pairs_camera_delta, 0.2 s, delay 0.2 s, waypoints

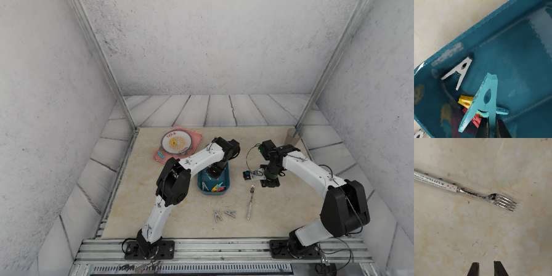R 267 217 820, -7 66 74, -1 -75 67, 15. L 33 185 881, -17 58 80, 55 -62 56, 3. Camera 879, -1 -67 -74

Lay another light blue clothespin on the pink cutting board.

R: position x=+0 y=-1 z=+0 rotation rx=-0.1 ry=+0.1 rz=+0.2 grip=-1 | L: position x=-4 y=-5 z=-23 rotation rx=-0.1 ry=-0.3 rz=-0.6 grip=-3
